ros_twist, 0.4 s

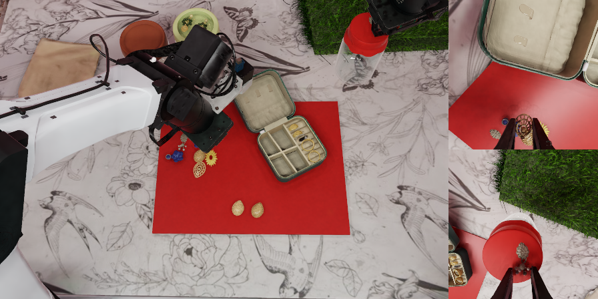R 450 -211 149, 20 10 -97, 40 -92 -1, 21. L 320 68 47, 22 -21 -95, -71 -70 -1, 19. Camera -1 4 720, 39 6 -92, 2 -100 -6

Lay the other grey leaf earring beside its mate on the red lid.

right_twist: {linear: {x: -0.019, y: 0.009, z: 0.085}, angular: {x: 0.02, y: -0.19, z: -0.02}}
right_gripper: {position: 0.021}
left_twist: {linear: {x: 0.054, y: 0.061, z: 0.184}, angular: {x: 0.06, y: 0.03, z: 0.26}}
left_gripper: {position: 0.016}
